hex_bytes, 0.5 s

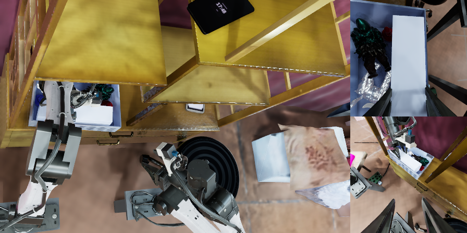R 441 1008 186, -56 63 55, 70 0 72, 50. L 227 1144 340, 51 85 -12, 4 -16 -99, 51. Camera 1217, 44 85 28, 89 -46 0

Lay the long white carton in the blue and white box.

8008008008008008007357B97EE8777F180C80C7F8
